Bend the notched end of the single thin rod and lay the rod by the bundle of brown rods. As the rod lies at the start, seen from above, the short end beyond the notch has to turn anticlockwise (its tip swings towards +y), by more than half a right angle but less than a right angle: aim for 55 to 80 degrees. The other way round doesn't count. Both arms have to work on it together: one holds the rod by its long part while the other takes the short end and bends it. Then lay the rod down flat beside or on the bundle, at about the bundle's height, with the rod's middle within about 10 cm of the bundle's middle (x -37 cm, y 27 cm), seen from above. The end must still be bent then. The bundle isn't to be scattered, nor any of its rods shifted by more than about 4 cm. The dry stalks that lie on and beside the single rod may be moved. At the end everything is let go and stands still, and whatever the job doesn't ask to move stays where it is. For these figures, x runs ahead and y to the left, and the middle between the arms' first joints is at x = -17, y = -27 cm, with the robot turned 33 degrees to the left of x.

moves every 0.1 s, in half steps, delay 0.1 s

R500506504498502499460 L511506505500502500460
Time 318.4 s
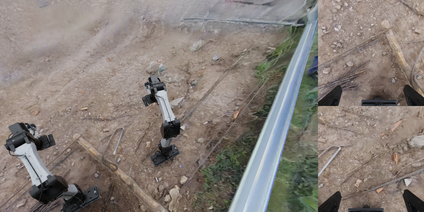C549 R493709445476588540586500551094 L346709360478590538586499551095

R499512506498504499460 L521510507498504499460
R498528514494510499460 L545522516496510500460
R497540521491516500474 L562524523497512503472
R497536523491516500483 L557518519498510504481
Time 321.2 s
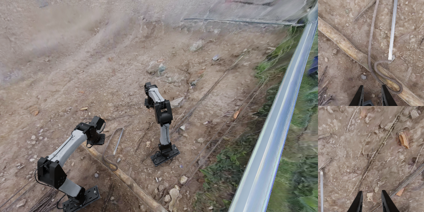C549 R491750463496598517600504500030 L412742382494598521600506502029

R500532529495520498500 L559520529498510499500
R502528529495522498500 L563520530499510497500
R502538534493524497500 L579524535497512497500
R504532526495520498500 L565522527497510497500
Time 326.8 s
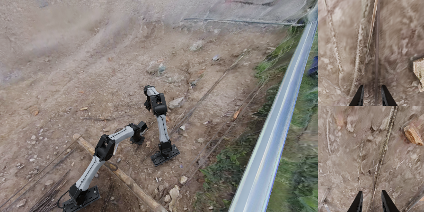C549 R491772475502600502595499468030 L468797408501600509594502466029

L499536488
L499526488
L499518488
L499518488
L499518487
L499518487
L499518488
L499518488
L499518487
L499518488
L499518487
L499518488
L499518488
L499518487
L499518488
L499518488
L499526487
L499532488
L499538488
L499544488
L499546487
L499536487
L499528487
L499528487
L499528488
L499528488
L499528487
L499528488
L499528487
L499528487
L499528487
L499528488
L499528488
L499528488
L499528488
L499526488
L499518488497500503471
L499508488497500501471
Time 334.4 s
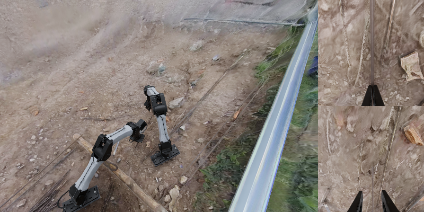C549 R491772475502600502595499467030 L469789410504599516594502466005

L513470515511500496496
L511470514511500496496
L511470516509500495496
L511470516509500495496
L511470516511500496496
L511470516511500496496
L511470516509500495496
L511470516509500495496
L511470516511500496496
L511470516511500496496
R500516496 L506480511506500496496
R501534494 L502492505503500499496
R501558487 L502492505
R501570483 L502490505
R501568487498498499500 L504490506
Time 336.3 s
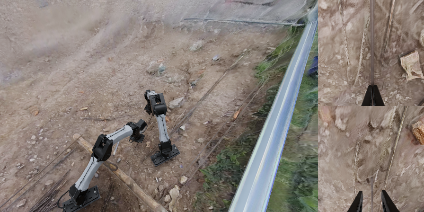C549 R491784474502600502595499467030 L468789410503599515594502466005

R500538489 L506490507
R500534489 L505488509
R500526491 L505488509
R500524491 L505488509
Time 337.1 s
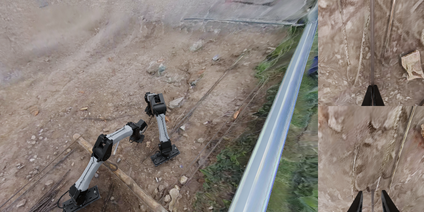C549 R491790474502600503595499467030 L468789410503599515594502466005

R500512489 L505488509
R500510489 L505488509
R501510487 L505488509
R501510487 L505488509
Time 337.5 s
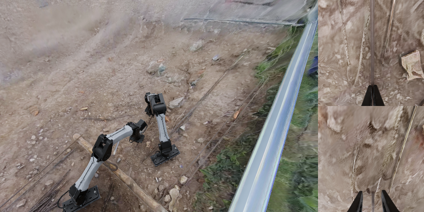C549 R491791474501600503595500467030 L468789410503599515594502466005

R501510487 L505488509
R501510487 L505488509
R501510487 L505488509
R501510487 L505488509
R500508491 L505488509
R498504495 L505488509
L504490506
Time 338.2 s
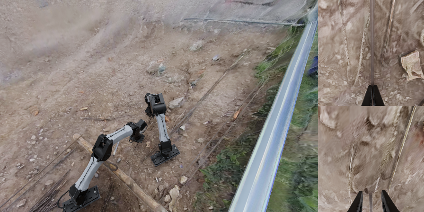C549 R491792473502600501595499467030 L468789410503599515594502466005

L504492506
L502492505
L503492503
L503492503
L503492503
L503492503
L503492503
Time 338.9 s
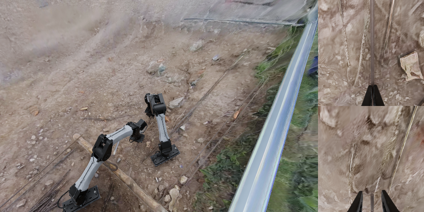C549 R491792472502600501595499468030 L469789410504599516594502466005

L503492503
L503492503
L503492503
L501494503
L501494503
L501496503
L501496503
L499496502
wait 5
R500500500500500500470
R502500501500500500470
R500500500500500500489
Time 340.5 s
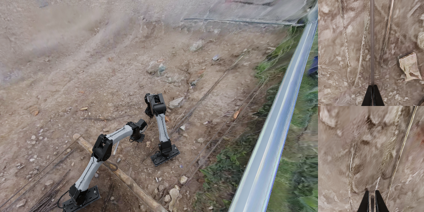C549 R491792472502600501595498468007 L469788411504599516594502466005

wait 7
R500500500500492500496
R499500502500484500496
R495500502500468500496
R493500501500456500496
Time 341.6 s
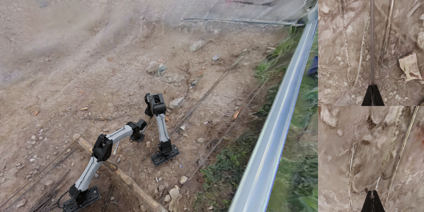C549 R491792472502600501595499470004 L469788411504599516594502465005

R490500502500448500496
R489500504500442500496
R488500503500440500496
R486500502500438500496
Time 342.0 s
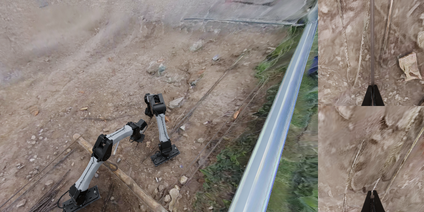C549 R490792473501600501600499491004 L469788410504599517594502465005

R485498504502438501496
R485498504502438501496
R485498504502436501496 L502496501
R483498503502436501496 L502496501
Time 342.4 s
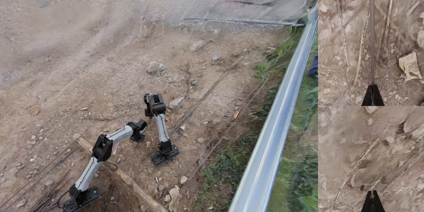C549 R489793472501600501598499517004 L469789410504599516594502465005

R483498503502436501496 L502496501
R483498503502438501496 L502496501
R486498502502438501496 L504496502
R486498502502438501496 L504498502
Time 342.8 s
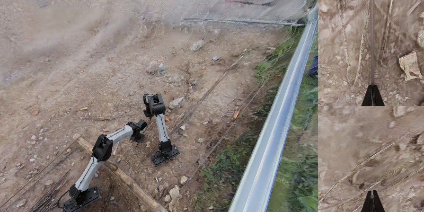C549 R487793472500600501590499544004 L469789410503599516594503465005

R487498501501438503496 L504496502
R487498501499438502496 L504496502
R489498500501446503496 L504496500
R491498500501454503496 L504498502
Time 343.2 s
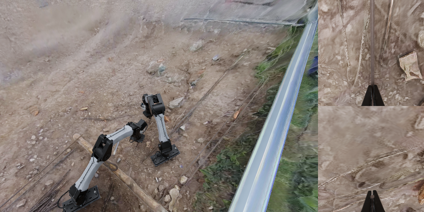C549 R486793472500600501575500566004 L469789410503599517594503465005

R493498501501468503496 L504498502
R495498502501478503496 L504496502
R497496503501486503496 L504496500
R497498503501490503496 L504496500
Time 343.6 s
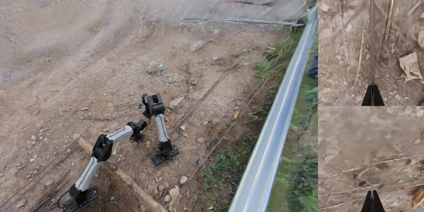C549 R485793472499600501565500576004 L469789410503599517594503466005

R497498503501492503496 L504498500
R496498505501494503496 L504496502
R496496505 L504498502
R496496505 L504496502
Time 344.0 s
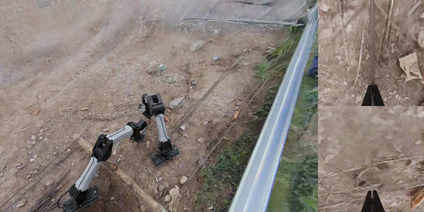C549 R485793472499600501564500577004 L469789410503599517594503466005

R496496505 L504496500
R496496505 L504498500
R496496505 L504498500
R496498505 L504498502
R496498505 L504496502
R496498505501498503536 L504498502
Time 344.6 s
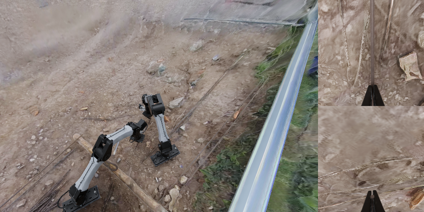C549 R485793471499600501563500578004 L469789410503599517594503466005

R498498505502500501536 L504496500
R498498504502500501525 L504498500
R498496504
R497498503
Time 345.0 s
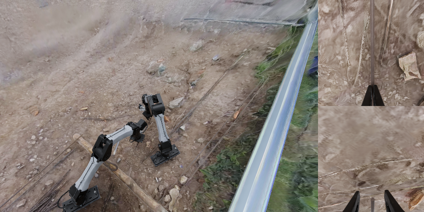C549 R485793472499600501562500579038 L469788410504598517594503466005

R497498501
R497496501
R497496501
R497480501
R497464501
R497436501
R498406504
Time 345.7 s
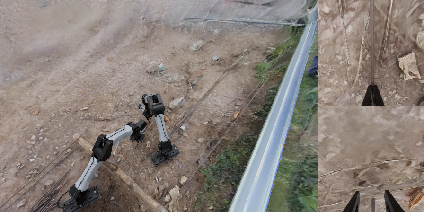C549 R485792471500600500562500579039 L469788410504598517594502466005

R498392505503504503500
R505382498506512505500 L492496503501498498496
R516384488506520505500 L484490506501496498496
R522404481505522504500 L480488504
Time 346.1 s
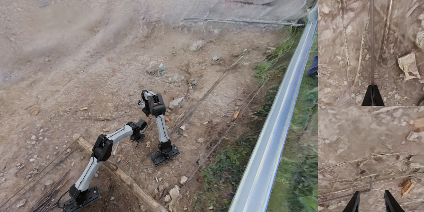C549 R485780473499600502562499578039 L469788411504598517594502465005

R529402478506534507500 L450470513501486498496
R540400479509544509500 L426456519503478499496
R541402477510546511500 L409448523503474499496
R538410473510544511500 L406448524503472499496
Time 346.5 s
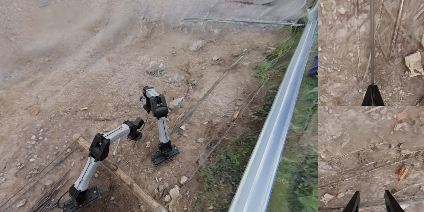C549 R489767471498600507571497570039 L463783413504598518595502470005

R531426470506542511500 L410454519503472499496
R520450474502532510500 L434476506499478502496
R520452474502532510500 L432482500497478503496
R522448475502532510500 L425484497497474503496
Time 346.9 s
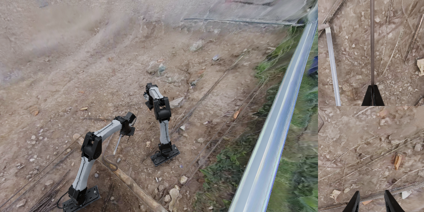C549 R494756469496599513581495559039 L451774418504597522598500482005

R527436475506536511500 L410480495496472505496
R521444479506530511500 L420480497496474505496
R514452482505526509500 L421478500498474504496
R509462484502522510500 L419482495496474505496
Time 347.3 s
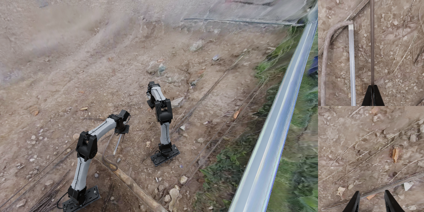C549 R498750466496599515587496549039 L440770420502597522600499493005

R509464489503522508500 L408480490496470505496
R508464493505518509500 L421484491496474505496
R504464495507514508500 L417486489496472505496
R503468499507512508500 L414488488495472506496
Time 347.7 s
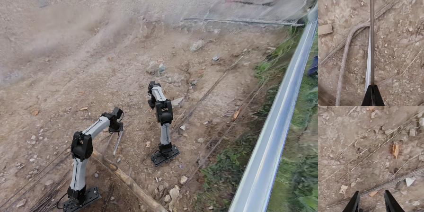C549 R499749464497599514590497544039 L429766421500597523600499505005

R500470500507510508500 L407490483493470506496
R500474500506510507500 L420494484493474506496
R500474500506510507500 L418496479495472506496
R500474500506510507500 L416500471496470505496
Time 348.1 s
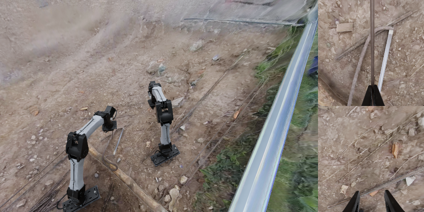C549 R499748464497599514590497543039 L418763422497597523598499517005

R501474503507510508500 L407502467494468504496
R501474503507508508500 L422500478496472505496
R501474503507508508500 L421502480498470504496
R499474502507508508500 L422508469498470505496
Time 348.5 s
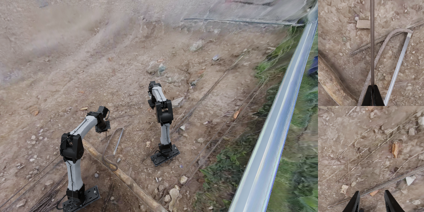C549 R499748464497599514591497542039 L405762419494598521595499530005

R499474502507508508500 L410510462496466505496
R499474502507508508500 L425506473498470504496
R499474502507508508500 L420504478500468504496
R499474502507508508500 L420506473500468504496
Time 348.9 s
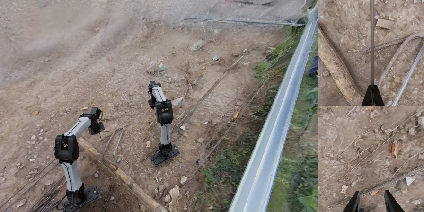C549 R499748464496599514591497542039 L394762415491598519590500543005

R499476502506508507500 L410508466498466504496
R499484502505506504500 L423508472498470504496
R498494504 L422508469498470505496
L423510466498468505496
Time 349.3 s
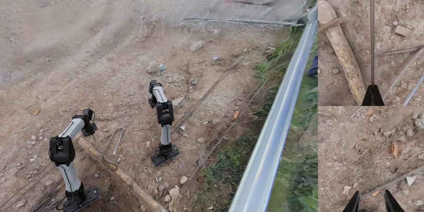C549 R499745464494598517592498539039 L382761412489598518583499556005

L416510458496464505496
L430508465497470503496
L432508456498470504496
L436508447497468503496
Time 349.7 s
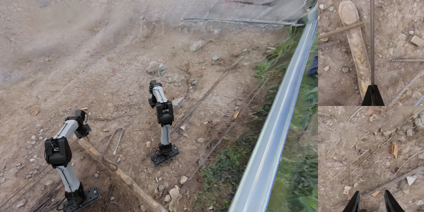C549 R499745464494598517592499539039 L371761408486598516574499567005

L429510438496464505496
L422508434496460505496
L422510430496458505496
L429510429496460505496
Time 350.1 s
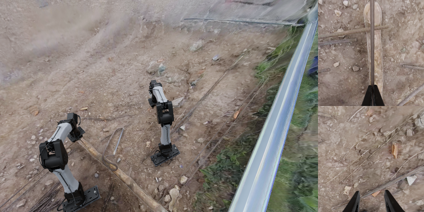C549 R499745464494598518592499539039 L360761401484598514562499578005

L429510429497460503496
L430510427497458503496
L432510428495460502496
L436514423494458504496
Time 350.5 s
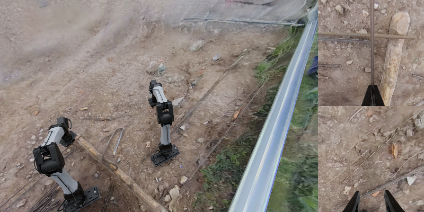C549 R499745464494598518592499539039 L349761392482598511546499589005

L439516420494458504496
L447518422492460503496
L453520418493458501496
L458522413495456502496
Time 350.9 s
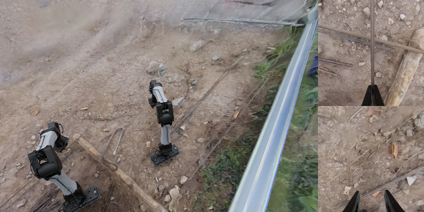C549 R499745464494598518592499539039 L339761382480598507527499596005

L467524417493460501496
L470524414493460501496
L471526413495458502496
L476528417493460501496
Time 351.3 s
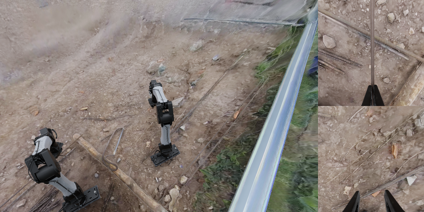C549 R499745464494598518592499539039 L333763371480598503509499600005

L476528412492458503496
L473528413492458503496
L478528418493462501496
L475530414493458501496
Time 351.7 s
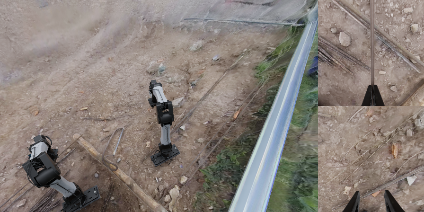C549 R499745464494598518592499539039 L328766359480598498489499599005

L475534414493456501496
L480532423493462501496
L478538422491458500496
L476544421493454501496
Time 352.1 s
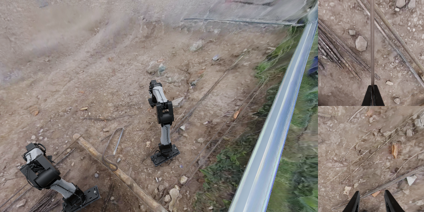C549 R499745464494598518592499539039 L323769348480598495469499595005

L481540435493462501496
L482548428490458498496
L480556427491456496496
L487554437490464493496
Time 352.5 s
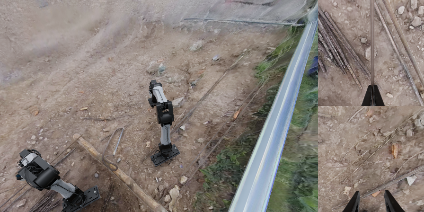C549 R499745464494598518592499539039 L318772340479598492452497587005

L489562427490460493496
L489564427490456493496
L495558438490464493496
L496570439490466493496
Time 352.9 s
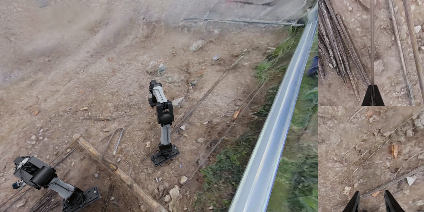C549 R499745464494598518592499539039 L313778331482598489436497576005

L499580447490470493496
L506570457490476493496
L510576463490482493496
L514572473492488494496
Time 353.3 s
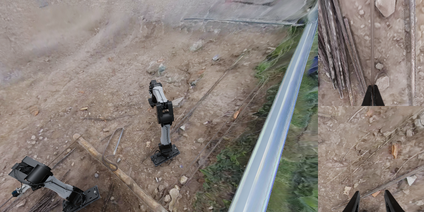C549 R499745464494598518592499539039 L310786326484598486427498568005

L513574475492492494496
L518562475490492493496
L517554477490492493496
L518550480492494494496
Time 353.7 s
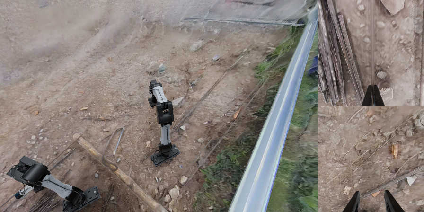C549 R499745464494598518592499539039 L309793325484598486425497566005

L521552477491494491496
L527550475489494491496
L527542475489494491496
L527540475491494491496
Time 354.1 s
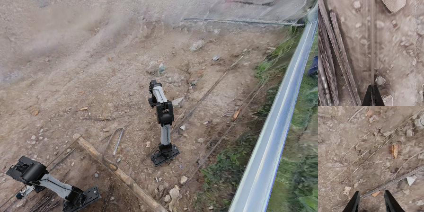C549 R499745464494598518592499539039 L309796325483598486425497566005

L523540478491494491496
L522534479493494492496
L522524481493496492496
L520522485494496495496
